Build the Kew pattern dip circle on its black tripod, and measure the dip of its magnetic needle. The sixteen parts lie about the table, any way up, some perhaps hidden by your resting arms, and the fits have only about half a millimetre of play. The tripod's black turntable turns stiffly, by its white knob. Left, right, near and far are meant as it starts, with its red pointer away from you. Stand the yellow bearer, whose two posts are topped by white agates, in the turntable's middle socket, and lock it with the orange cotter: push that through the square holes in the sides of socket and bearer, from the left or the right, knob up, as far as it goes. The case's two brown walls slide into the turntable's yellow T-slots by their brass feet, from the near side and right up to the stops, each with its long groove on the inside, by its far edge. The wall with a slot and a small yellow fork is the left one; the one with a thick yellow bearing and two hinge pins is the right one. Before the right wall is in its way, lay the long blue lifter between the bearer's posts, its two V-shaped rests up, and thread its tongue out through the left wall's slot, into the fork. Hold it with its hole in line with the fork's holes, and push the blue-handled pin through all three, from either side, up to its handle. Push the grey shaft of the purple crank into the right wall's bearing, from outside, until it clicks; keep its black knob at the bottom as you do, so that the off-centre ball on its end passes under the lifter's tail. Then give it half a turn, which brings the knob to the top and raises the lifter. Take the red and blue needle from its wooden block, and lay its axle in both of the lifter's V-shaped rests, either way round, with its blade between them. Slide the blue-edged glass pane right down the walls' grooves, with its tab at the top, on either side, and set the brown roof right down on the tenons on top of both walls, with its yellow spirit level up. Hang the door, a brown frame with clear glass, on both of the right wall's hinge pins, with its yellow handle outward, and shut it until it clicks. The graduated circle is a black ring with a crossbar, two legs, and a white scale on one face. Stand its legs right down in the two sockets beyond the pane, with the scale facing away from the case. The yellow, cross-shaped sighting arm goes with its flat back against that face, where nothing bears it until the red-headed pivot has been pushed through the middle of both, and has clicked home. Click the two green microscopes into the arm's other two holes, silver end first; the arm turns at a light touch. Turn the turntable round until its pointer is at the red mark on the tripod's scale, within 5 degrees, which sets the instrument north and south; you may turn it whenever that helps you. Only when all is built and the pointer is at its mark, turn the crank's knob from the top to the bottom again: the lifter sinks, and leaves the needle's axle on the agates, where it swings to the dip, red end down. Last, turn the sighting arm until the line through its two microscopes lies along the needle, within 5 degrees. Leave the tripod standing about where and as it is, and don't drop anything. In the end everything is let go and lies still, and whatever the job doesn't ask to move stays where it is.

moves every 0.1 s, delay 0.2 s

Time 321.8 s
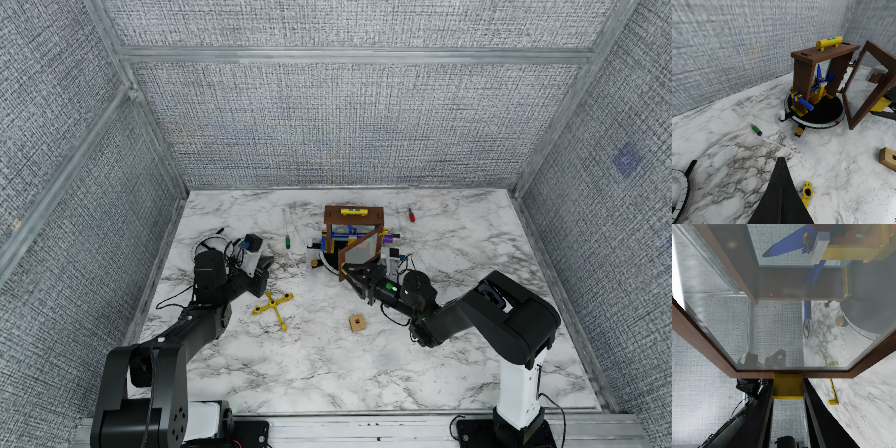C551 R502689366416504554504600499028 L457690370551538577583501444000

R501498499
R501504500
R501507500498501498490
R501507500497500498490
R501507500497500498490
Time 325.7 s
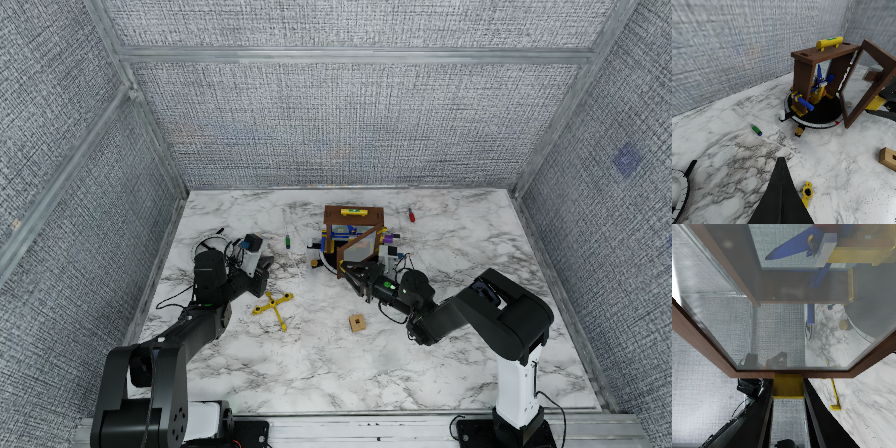C551 R501689368416501554502600501028 L457690370551538577583501444000

hold
hold
hold
hold
R500500499
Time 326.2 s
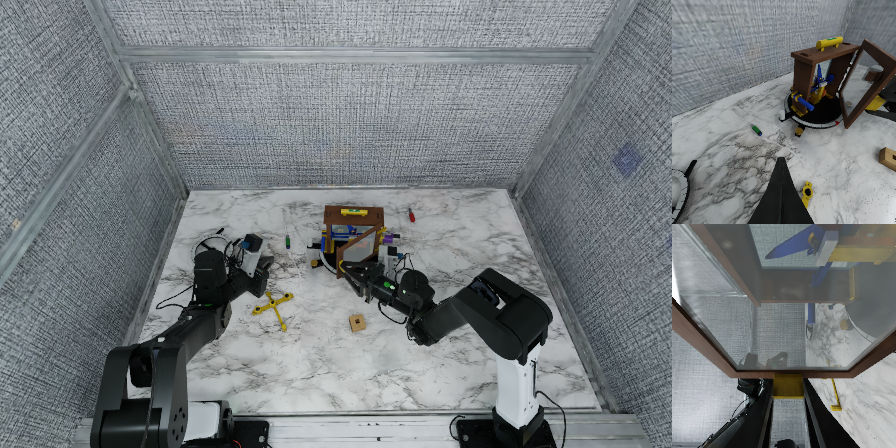C551 R501689368416501554502600501028 L457690370551538577583501444000

R499501498
R499501498
R500502499
R501503499499501499490
R502503500
R502504500
R502504499
R501505499
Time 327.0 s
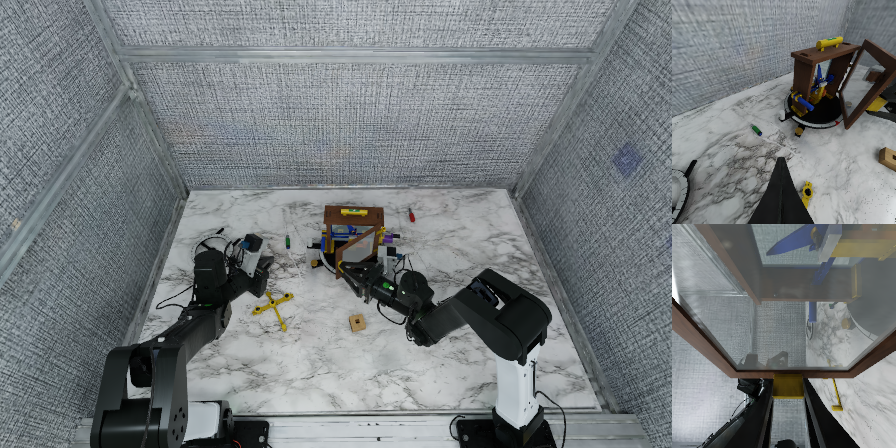C551 R501689368416500554501600501028 L457690370551538577583501444000

R501505499
R501506499
R502506499
R502505499
R502504499
R502503499
R502503499
R502503499
R501503499
R501503499
R501502499
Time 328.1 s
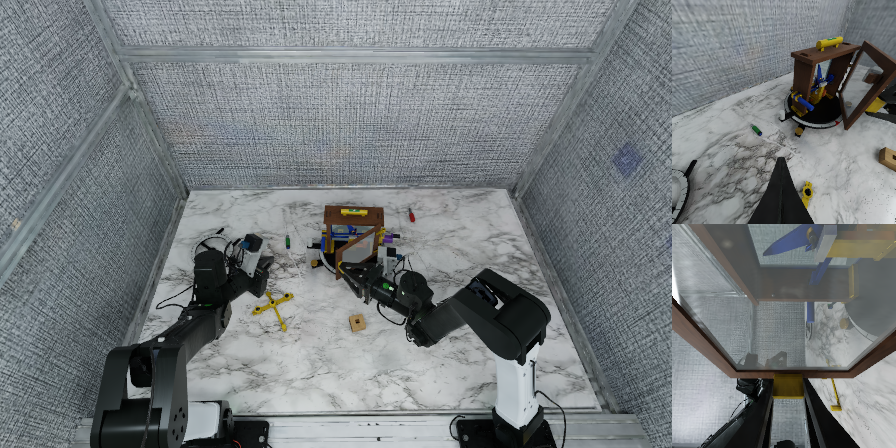C551 R501689368416501555502600501028 L457690370551538577583501444000

R501502500
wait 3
R501500501
R502501502
R502501502
R501501502
R500501501
hold
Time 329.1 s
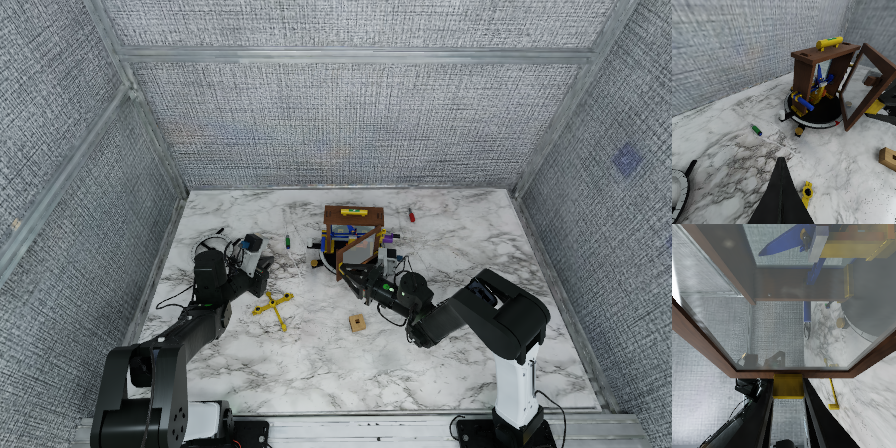C551 R501690367416502555502600500028 L457690370551538577583501444000

R501500501
R501501501
hold
R501501501
R501502501
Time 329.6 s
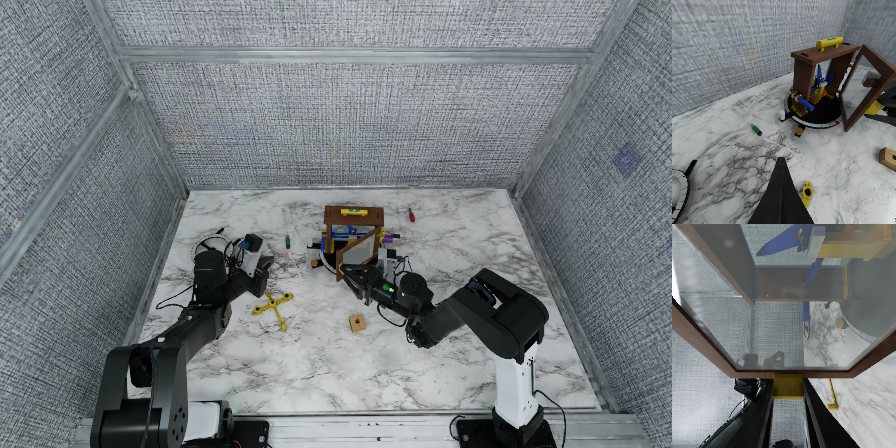C551 R501691367416502555502600500028 L457690370551538577583501444000

R501502501
R500503501
R500502501
R500502500
R500502500
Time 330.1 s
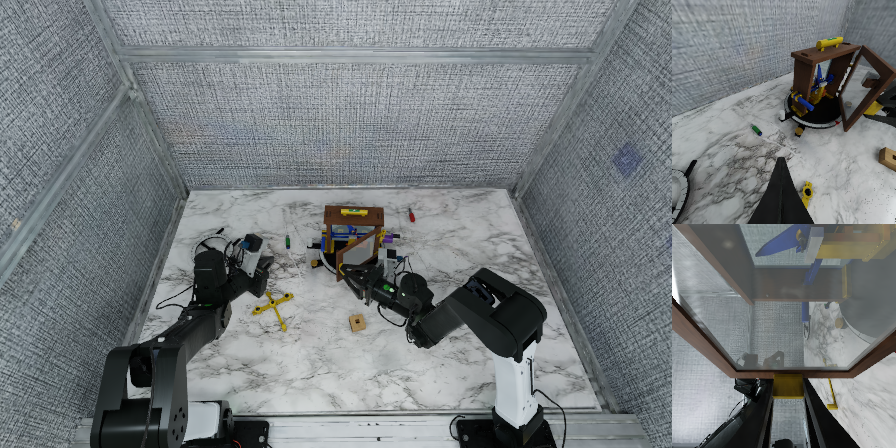C551 R501691367416501554502600501028 L457690370551538577583501444000

R500503501
R500503500
R500504501
R500504501
R500505501
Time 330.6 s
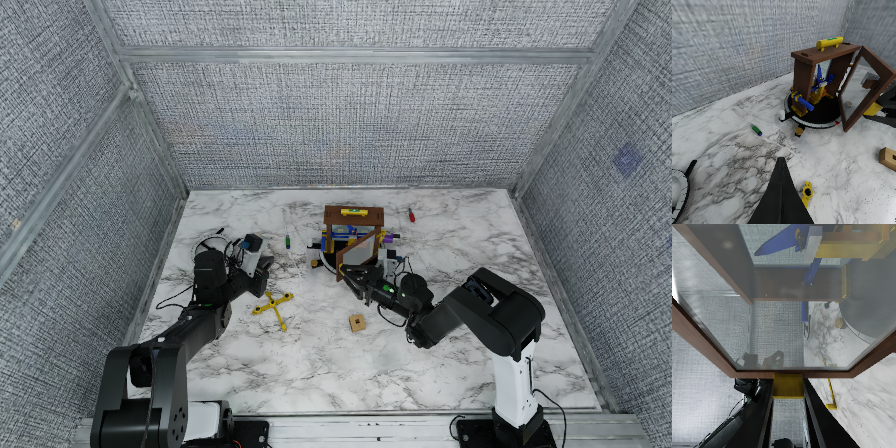C551 R501692367416501554502600501028 L457690370551538577583501444000

R500505501
R500504501
R500504501
R500502501
hold
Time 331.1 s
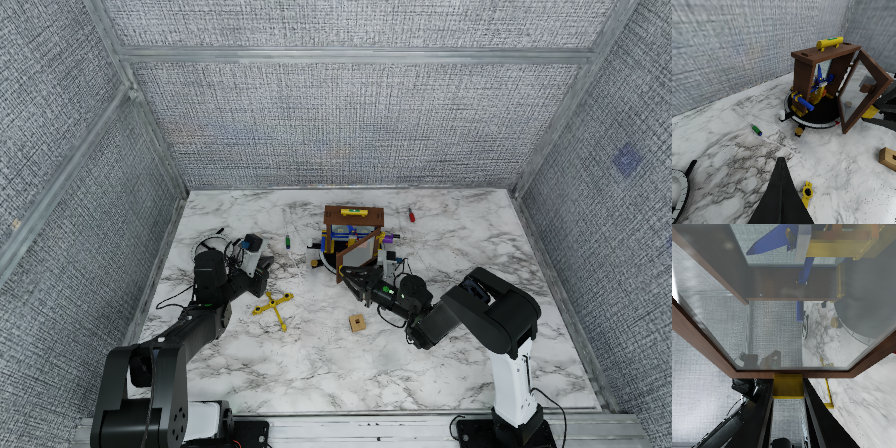C551 R501694367416502554502600500028 L457690370551538577583501444000

hold
hold
R500503501499501499504
R501507500499500498500
R501507500
R501507500
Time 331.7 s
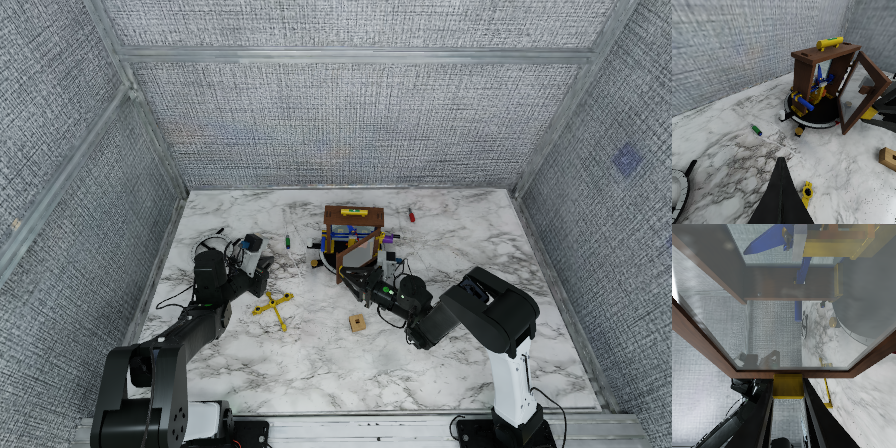C551 R501694367416502554502600500028 L457690370551538577583501444000

R496506505498504499500
R491507511497509499500
R489507516497514499500
R491507521497519498500
R492508522496521498500
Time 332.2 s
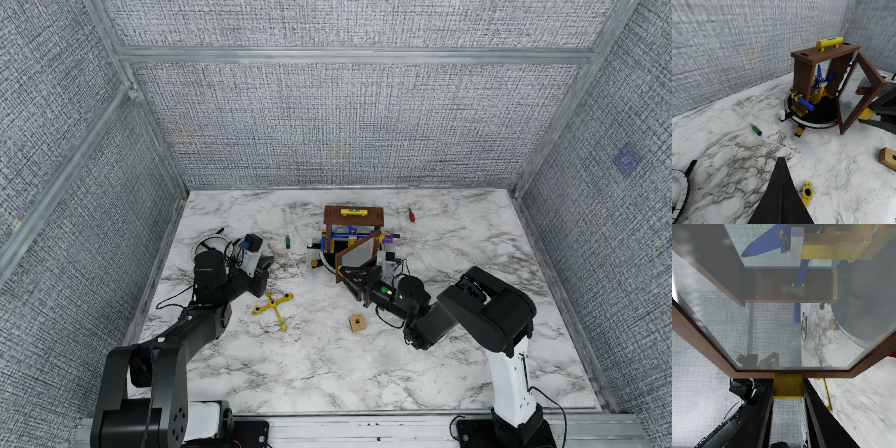C551 R500695369418502557502600501028 L457690370551538577583501444000

R492508523496522498500
R492508523496522498500
R493508523497523498500
R494508523497522497500
R495508523497522497500
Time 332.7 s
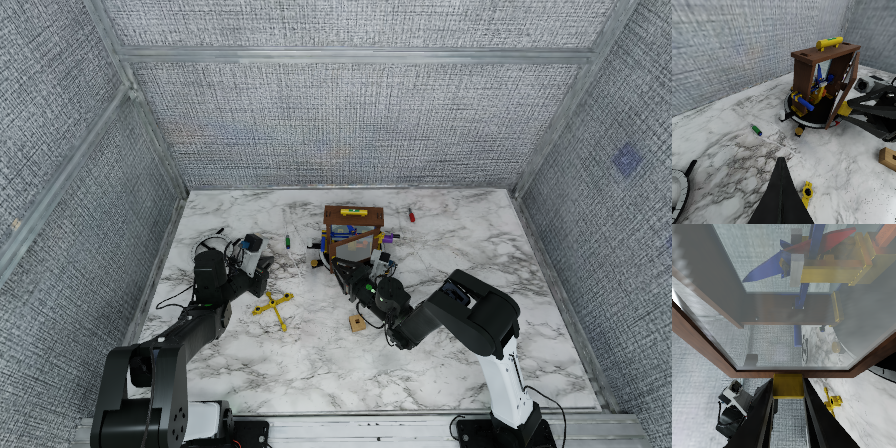C551 R496695377435501576502600500028 L457690370551538577583501444000

R496508522497522497500
R496507521497521497500
R497507519497519498500
R497507516497516498500
R497506513497514498500 L505507505496500503500
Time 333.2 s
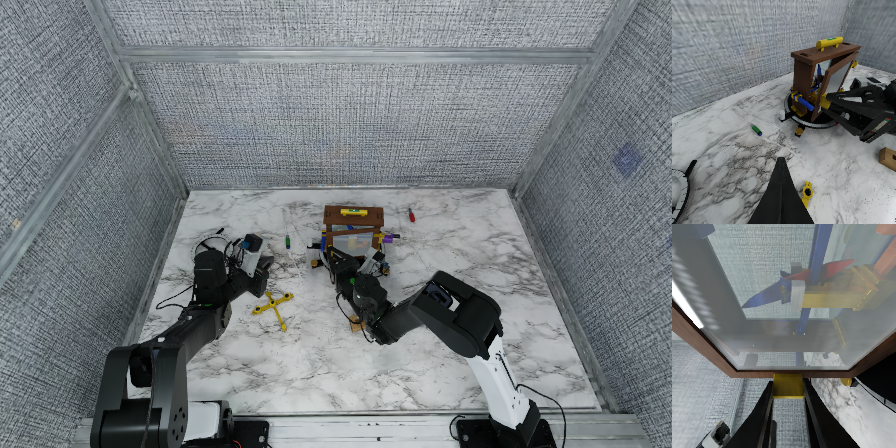C551 R494695385455501589502600500028 L457690370551538577583501444000

R497506511497511498500 L509514509492501505500
R497506508497509498500 L514518518488503508500
R496505506498508498500 L517519524487505509500
R495503504498505498500 L520517530487506510540
R495501503498504499500 L523518531487507511540
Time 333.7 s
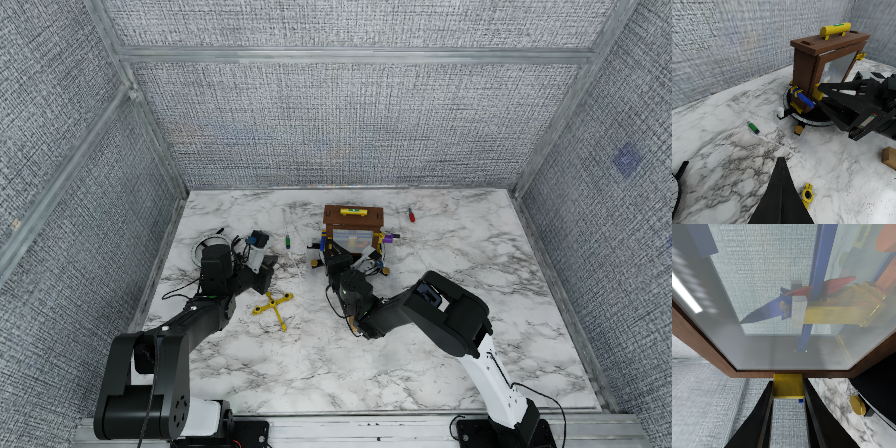C551 R493694391470501595501600500028 L460693374551546573582500443000

R503501508499504499500 L523518528488507510526
R511500513499506499500 L520517523489507510500
R513501512499506499500 L516517517490506509500
R516503512499506499500 L514516514491506508500
R516503511499506498500 L513514510493505506500
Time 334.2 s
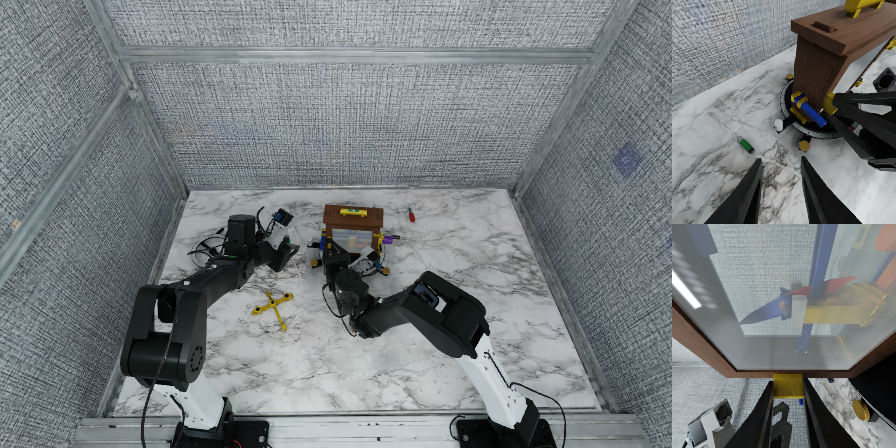C551 R493694391473501596502600500028 L469697388551560561576501435039

R515503511499506498500 L512513507494505505500
R514503510499505498514 L509508507496504504500
R513504510499505498506 L507502510498503502500
R508504506499503498508 L504500508
R500506500498500498500 L503501504
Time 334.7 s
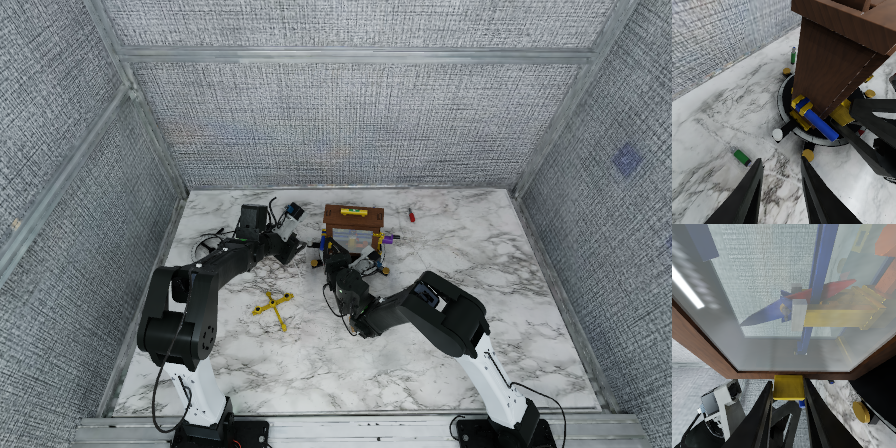C551 R494694392474501597501600500034 L472700392551565556573501432039

R497505494499499498507 L503503501
R494506488499498498505 L503504500
R494504491 L503504500
R496502496499499498500 L503503501
R496502498 L503503500
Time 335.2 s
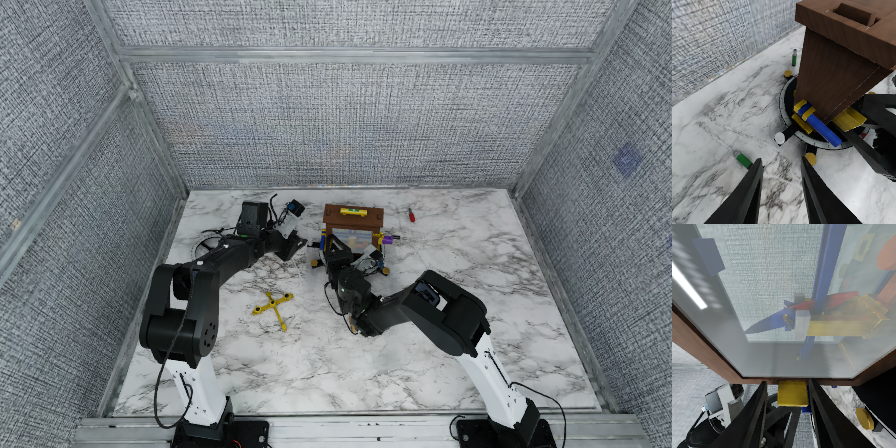C551 R495694392475499597500600501042 L472699394551565556573501432039

R496502498 L503501500
R496502497 L502500499
R496502497
R496502498
R496502498
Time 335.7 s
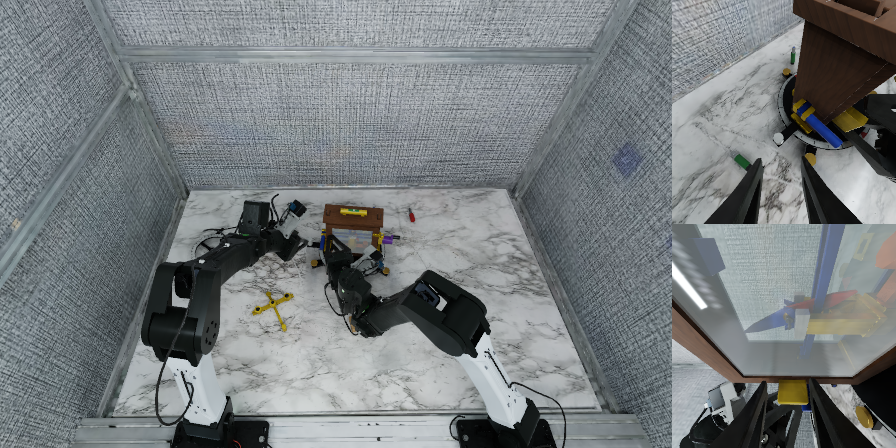C551 R495694392474499597500600501042 L473700394551566555572501431039

R496502498
R497502498
R498501499
hold
hold
R500498500
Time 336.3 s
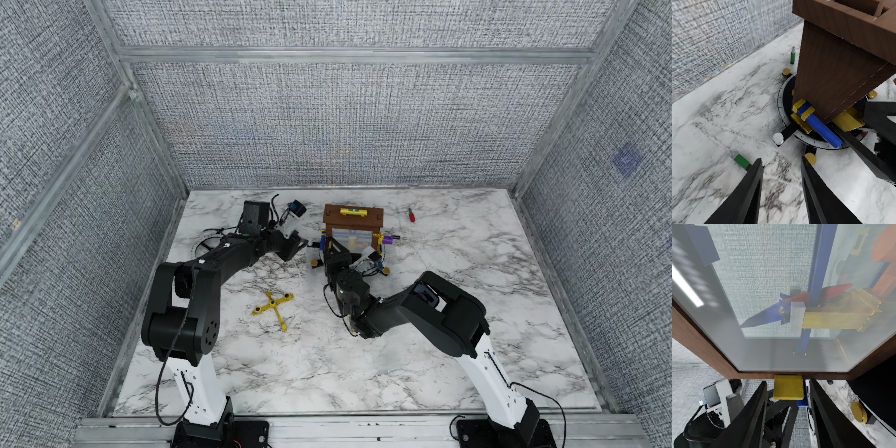C551 R494695392474501596502600500042 L473700394551566555572501431039

R500498500
R500498500
R500498500
R500498500
R500498500
R500498500
R500498500
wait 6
R502495492500501501500
R504492484501502502500
R507493471501502499500
R510495462501501497500
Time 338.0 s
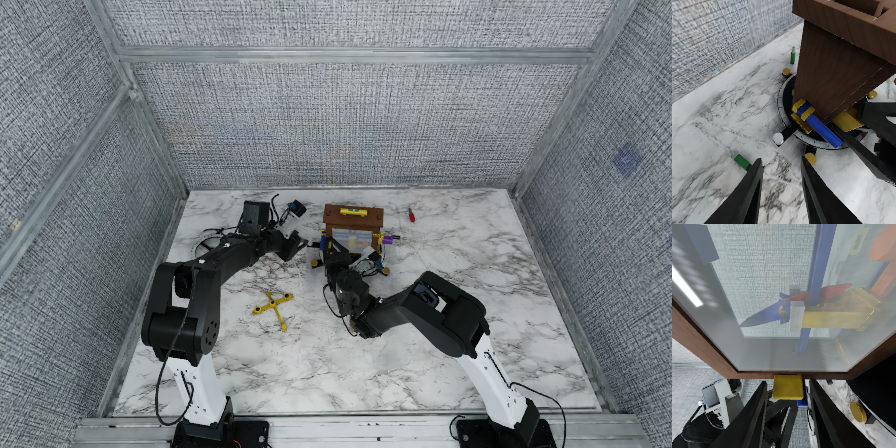C551 R494695391474501597502600500042 L473700394551566555572501431039

R524494455499500484507
R537491452497499473507
R558483463496497460500
R570479475496494451500
R574490491495490445500
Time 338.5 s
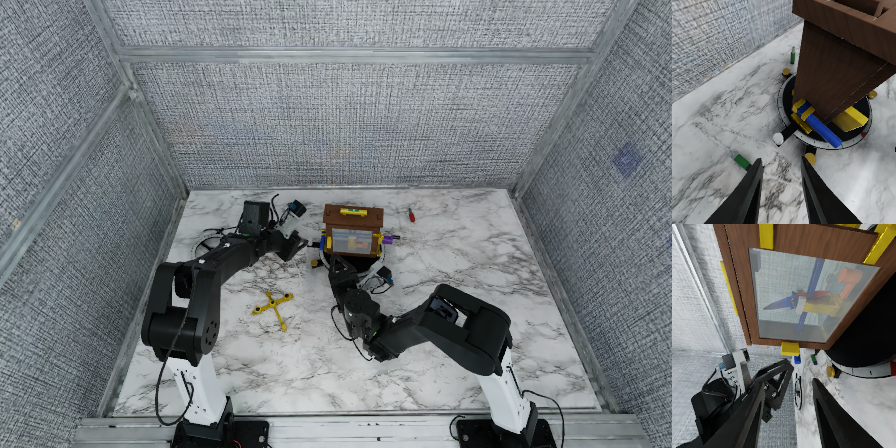C551 R500691374472507596518598498048 L473700394551566555572501431039

R574505502493488440500
R565515519492485439500
R556518529491482439500
R552537544487480442500
R548549552485478446500
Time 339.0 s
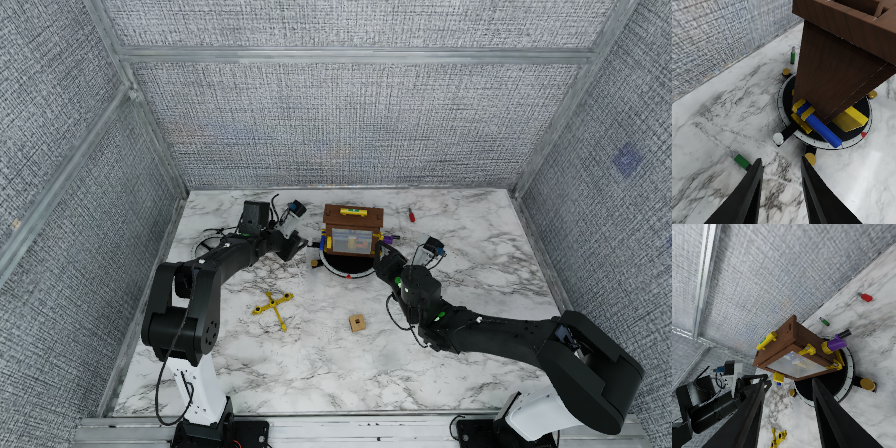C551 R531675376476520595568573502048 L473700394551566555572501431039

R542560557483477453500
R537569559482477458500
R526563557484479468500
R520554556488481475500
R511547549490484482500
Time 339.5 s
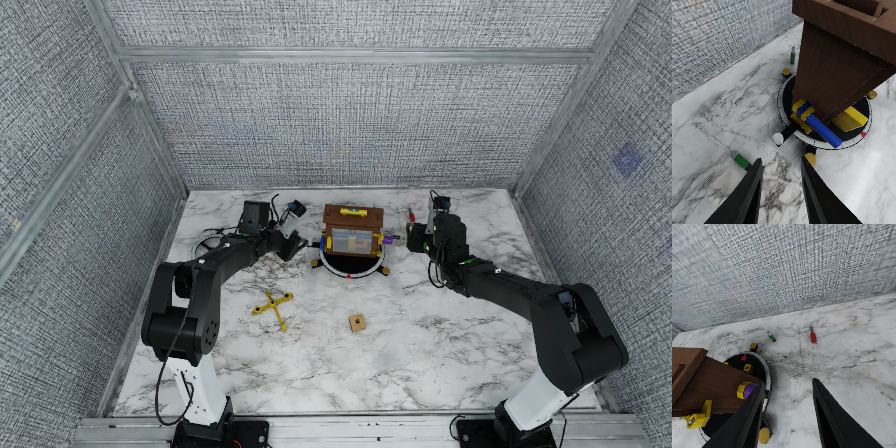C551 R553688401482547587597523508048 L473700394551566555572501431039

R507544543492487487500
R503540533492490491500
R501538528493493494500
R500534522494495496500
R499532519494496497500
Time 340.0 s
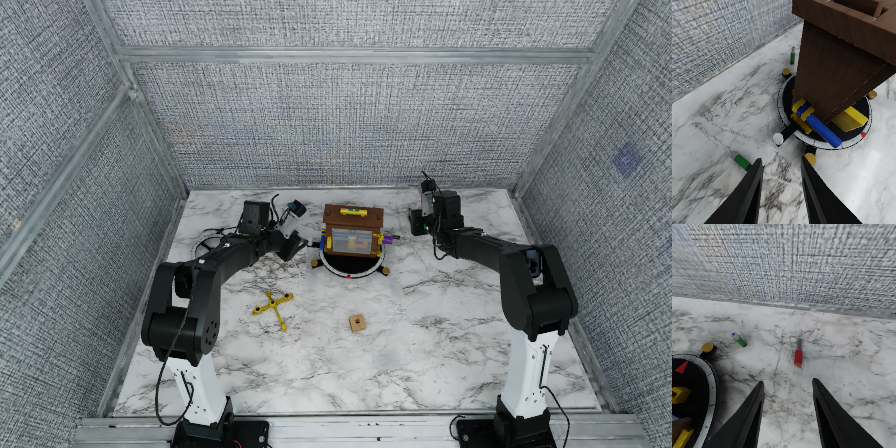C551 R558701422481557580598503521048 L473700394551566555572501431039

R500530514494497498500
R501529512495498498500
R502523508496499499500
R502518506497500500500
R503516503
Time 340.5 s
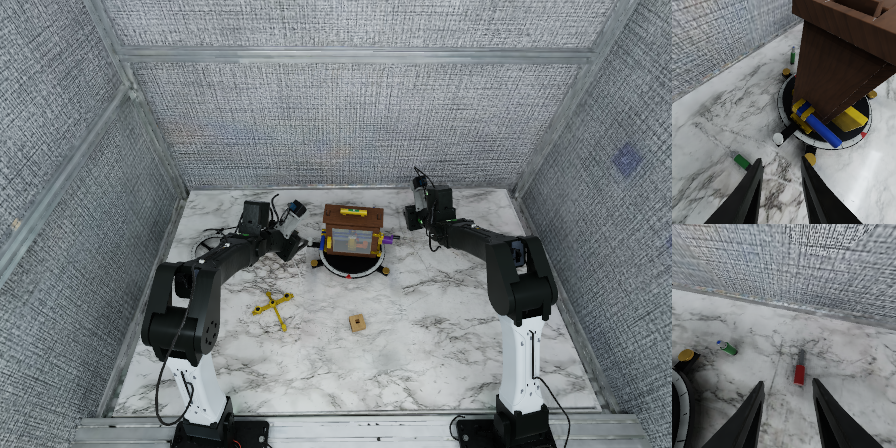C551 R556706430480559579597499525048 L473700394551566555572501431039

R503515501
R503517500497500501500
R503518500497500501500
R503518499497500501500
R503518499497500501500
R503516500497501501500
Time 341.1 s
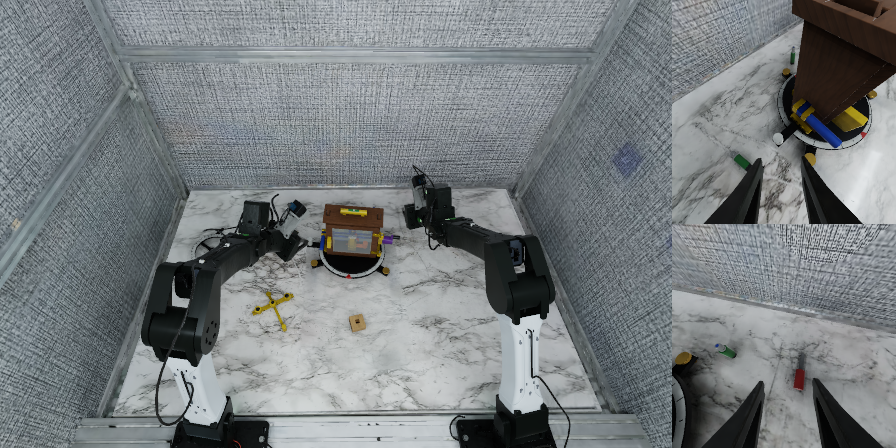C551 R556706431480558579597498526048 L473700394551566555572501431039

R503511500
R502505500
hold
R500498501
R499498500
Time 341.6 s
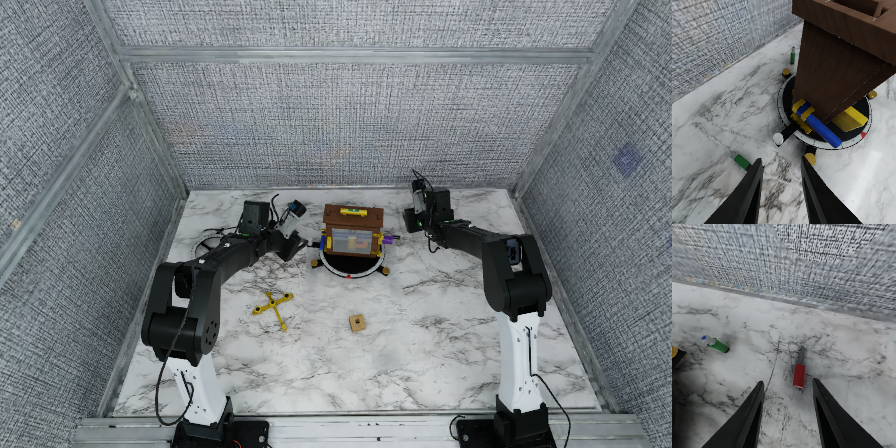C551 R557711431481561577597499525048 L473700394551566555572501431039

hold
hold
R498508497499503500500 L504504508502500500500
R497518494499507500500 L507507516503499499500
R502523495499512499500 L510515521
R507526497498516499500 L512521520
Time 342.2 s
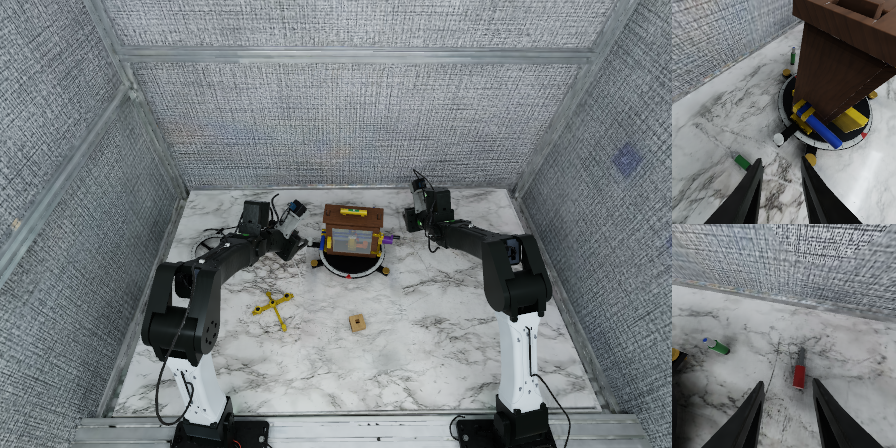C551 R557711431481560578597500524048 L473700395552566555572502431039

R508517506501516499500 L510523516
R509505514504515499500 L507522513
R507503516504511499500 L503518508500498501500
R502501516504507499500 L501517505499499502500
R500505510502503499500 L500512503
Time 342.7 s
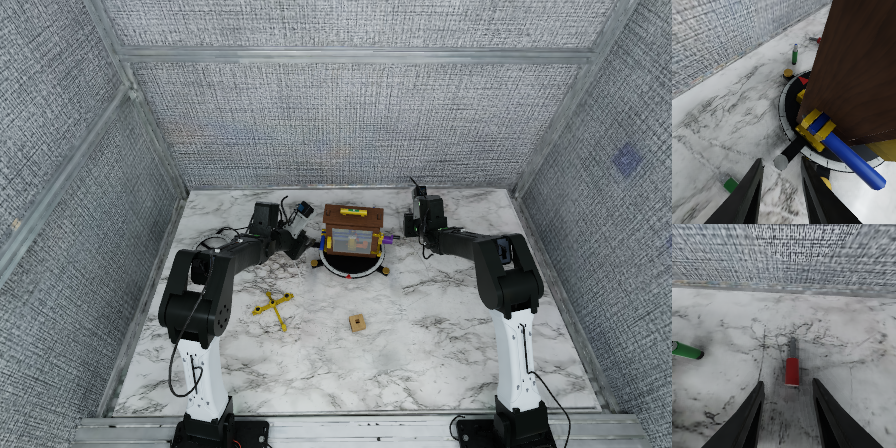C551 R560718433494561579600500507048 L477708400553565555571501430040

R500511504499501498500 L500509503
R500510502 L499507502
R500505502 L499506502
R499501502 L499506502
R499499502 L499506502
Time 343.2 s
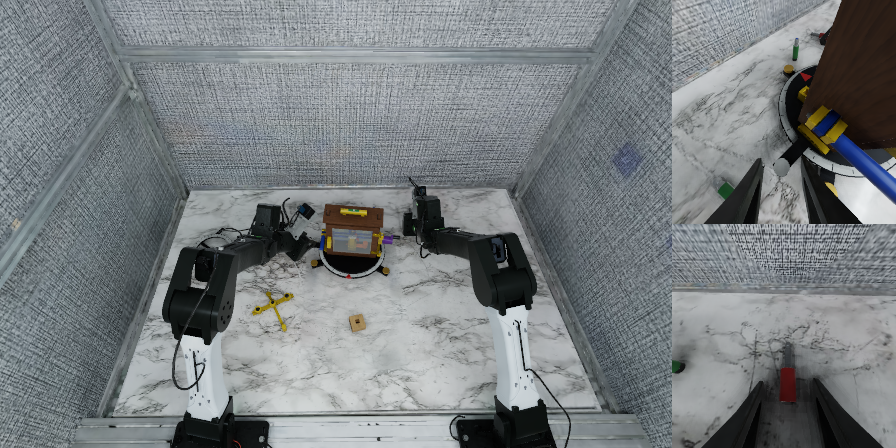C551 R560721434495561579600500506048 L478710400553565554571501430040

R499499502 L499506501
R499499503 L499504501
hold
hold
R500504498
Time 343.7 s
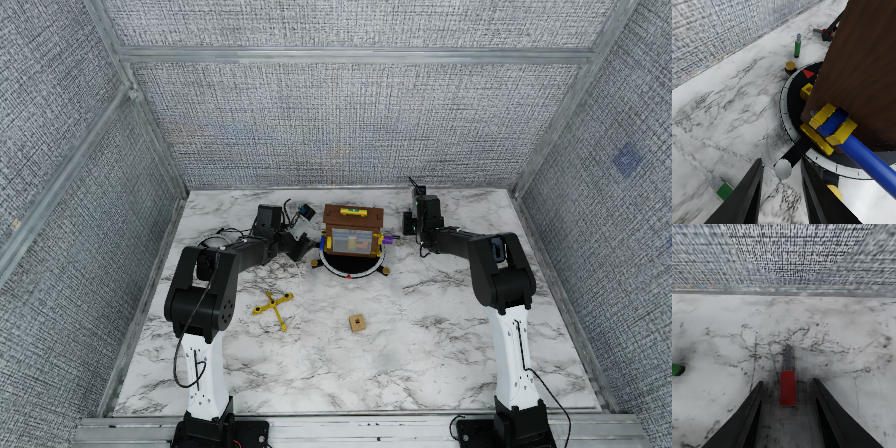C551 R560720435496560580600500505048 L478711401552566555572501430040

R499503498
R499503498
R499502498
R498502498
hold
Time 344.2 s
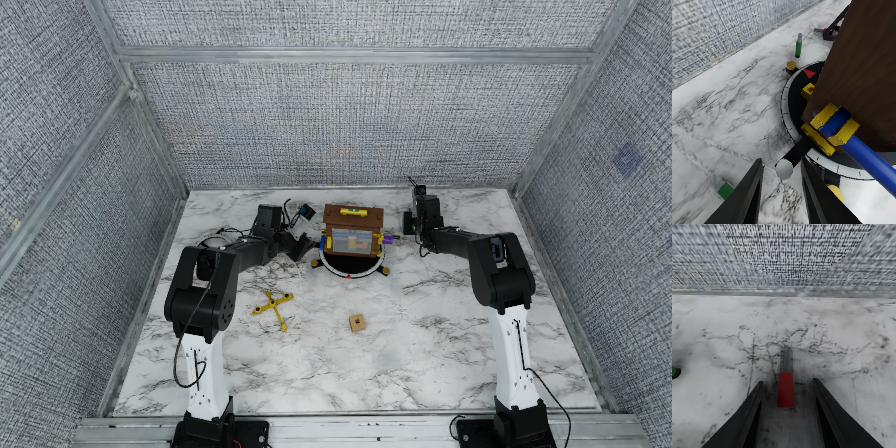C551 R561721435497560580600499504048 L477711401551566555572502430040

hold
hold
hold
hold
R501500500500500500460 L500499500500500500469
R501500500500500500460 L500500500500500500469
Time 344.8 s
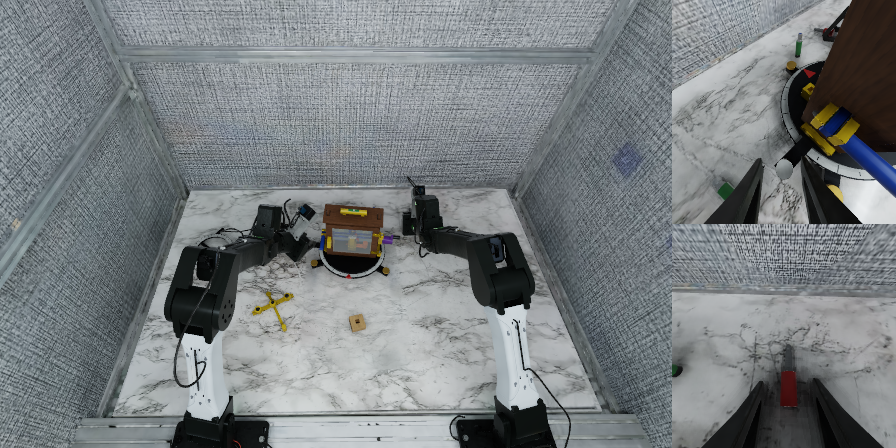C551 R560721435497560580600499505048 L477711401551566555572502430040

R501500499500500501475 L500499500500500500484
R501500500500500501491 L499500501500499500494
R501500500500500501492 L499499501500499500494
R500500500500500501492 L499500501500499500494
R506492501500501501490 L500498491
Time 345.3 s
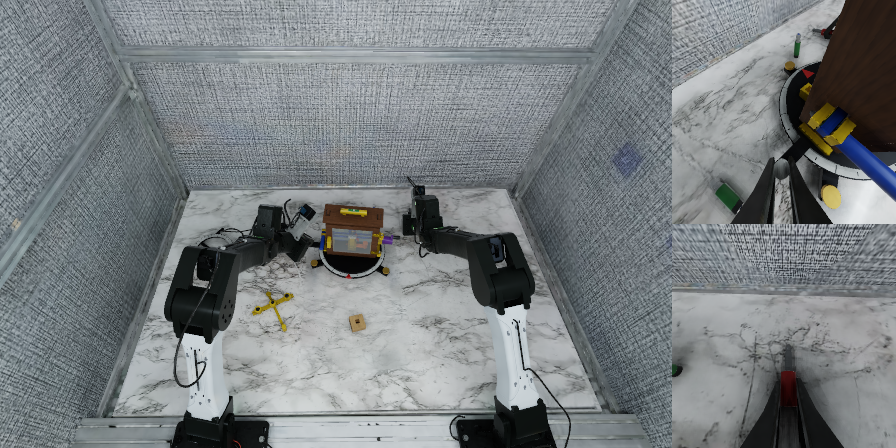C551 R560721435497560580600499505015 L478711401552566554571501430015

R512483503501502501490 L500496482501498500490
R511481502 L501496472
R509479500500502500490 L502496462501499500490
R508473499499502500490 L508497454501499500490
R507467498 L513497449
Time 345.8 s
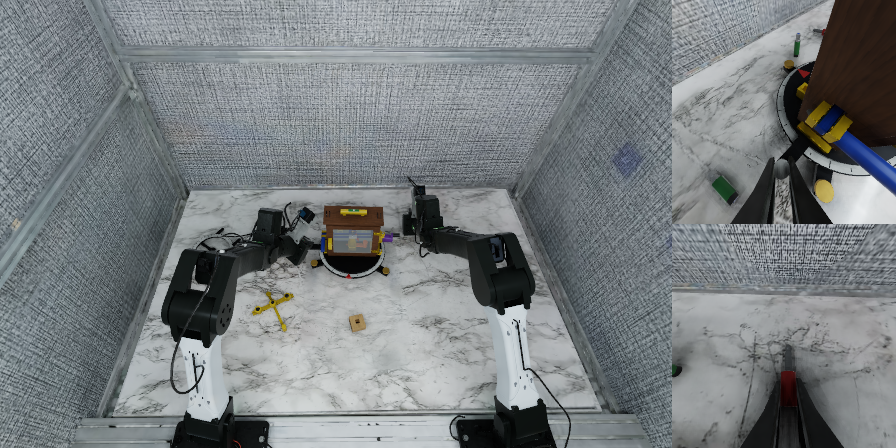C551 R560721435497560580600499505015 L478711397551565556573501432015

R503460493500497501490 L517497451500491500490
R499452490501493502490 L519497456500484499490
R500436473508486504490 L521498461500476499490
R503426457514480506490 L522500464499472499490
R508429437516476507490 L521504473498470500490
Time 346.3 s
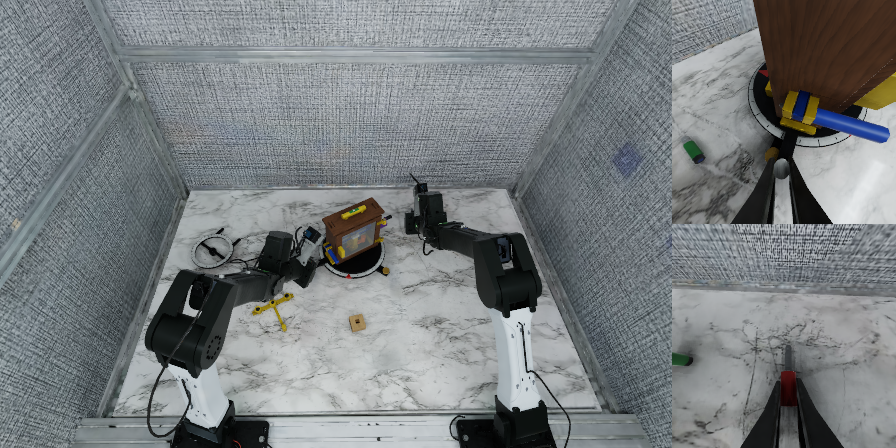C551 R561716431494564577600499508015 L483711381544566561581502441015

R508430433520474508490 L520507480497468501490
R505439432520475507490 L518508482497467501490
R501449431520475506490 L518508482497467502490
R497458440519478504490 L525508483497469502490
R496464446518480503490 L529507484498471502490
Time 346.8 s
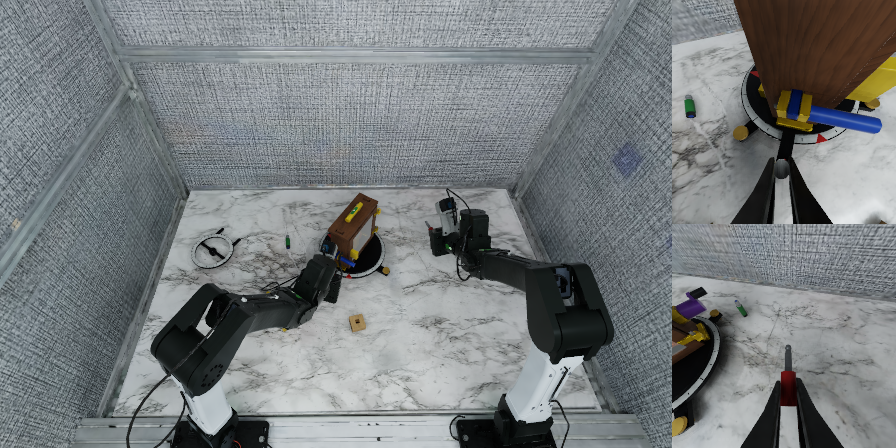C551 R568701402472557577595505531015 L494711371517566573597502475015

R495468458516483502490 L538506490498480502490
R496472464515485502490 L542505496499487502490
R496475471513488502490 L539505503498492502490
R496479473512490502490 L537505508498495503490
R496482478510491501490 L536507514497498503490
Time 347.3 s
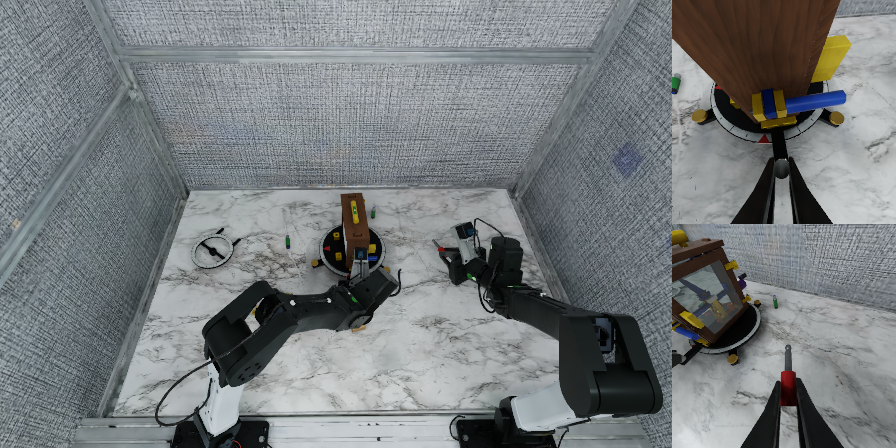C551 R569695382456546577588504548015 L514711367500567575600502497015

R497483481509492501490 L537508517496501504490
R497483489508494501490 L528508528496500504490
R496484495507496501490 L520508537496498504490
R496485498506497501490 L514508537496499503490
R497486499506498501490 L511507534496500503490
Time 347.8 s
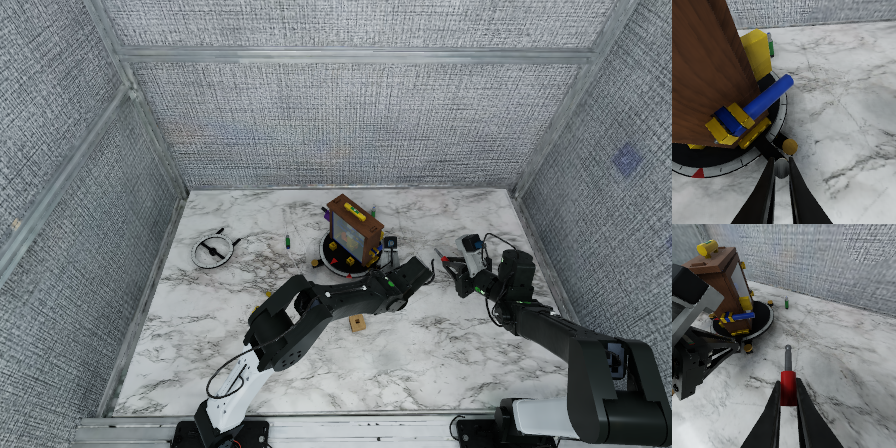C551 R568693374450541576584503554015 L532711377499567575600502499015

R498486499506498501490 L505507529496500503490
R498487499506498501490 L501507527496500502490
R498487499505498501490 L498507522497500502490
R498489499505498500490 L496506519497500502490
R499492500503499500490 L499503515499499500490
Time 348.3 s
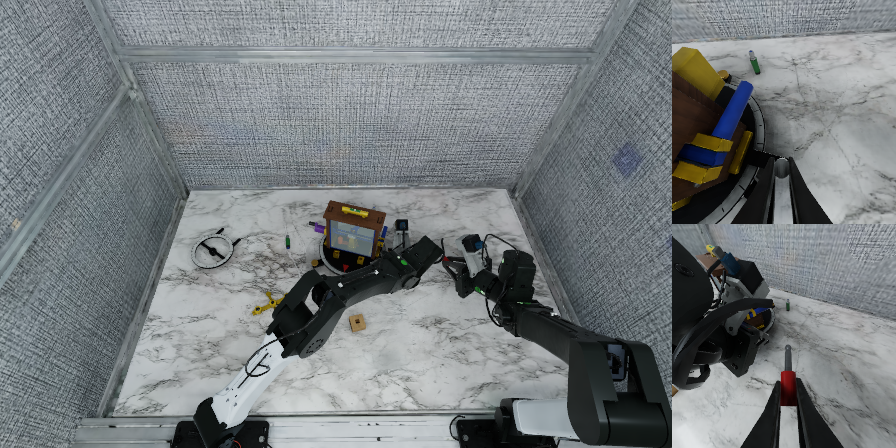C551 R568692374449540576583502555015 L540711390498567575600502500015

R500496500 L502499513501499499490
L501500509
L500500507
L500500505
L500499505
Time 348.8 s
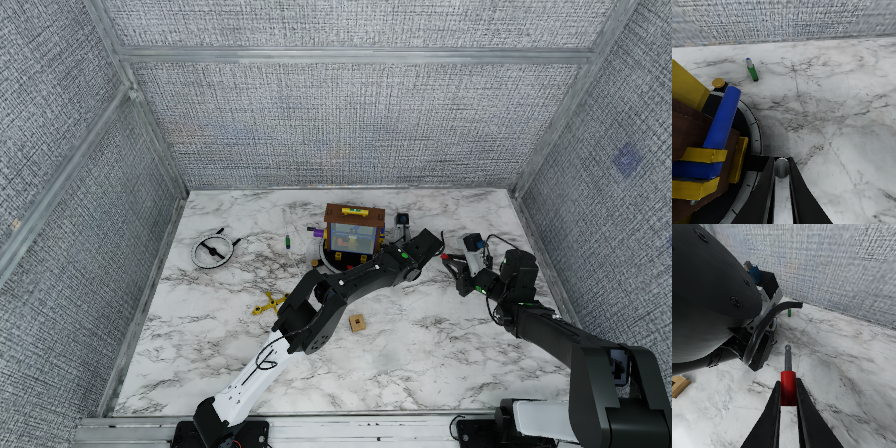C551 R567689374447537577583500556015 L540711394498567575600502501015

L500500505
L500500504
L500500504
L500500503
L500500503
L500500502
L500500502
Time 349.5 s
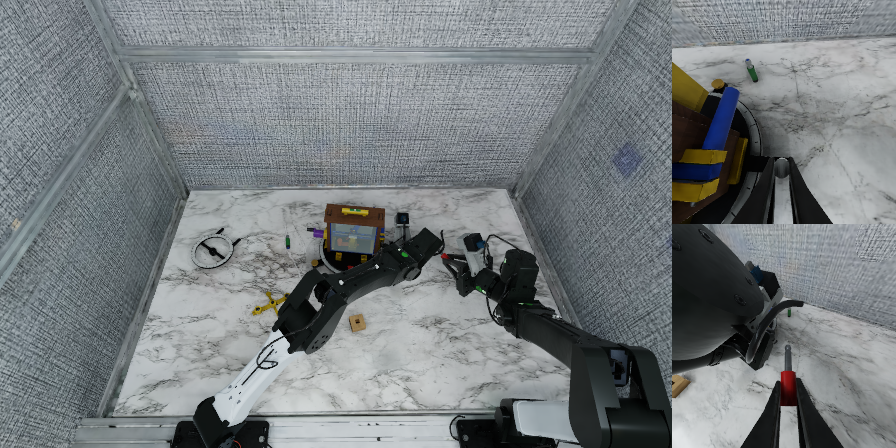C551 R567689374447537577583500556015 L541711394498567575600502501015

hold
hold
hold
hold
hold
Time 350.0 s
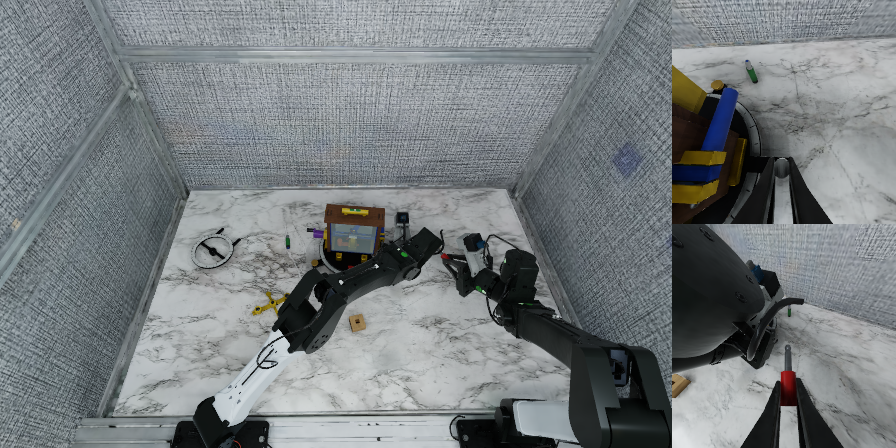C551 R567689374447537577583500556015 L541712395498566575600502501015

hold
hold
L500500500500500500522
L500499500500500500522
L501491497502498497517
L499485492502497497500
